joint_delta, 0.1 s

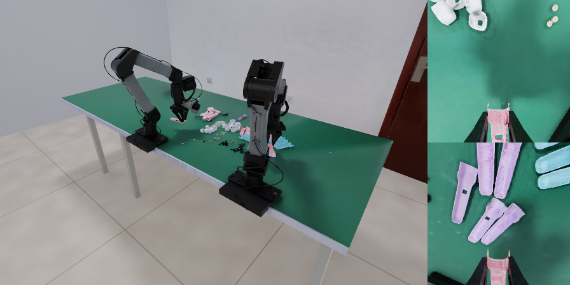R joints 16 82 52 -59 0 -27, 220 -246 77, 2 0 -100, 69 -72 1, 24. L joints -15 67 39 -58 7 58, 166 244 67, 4 -13 -99, -96 -28 0, 24. Camera -632 -665 618, 65 57 -50, 65 -76 -1

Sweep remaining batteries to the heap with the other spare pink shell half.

R597507504505496640489 L615517521486528635489
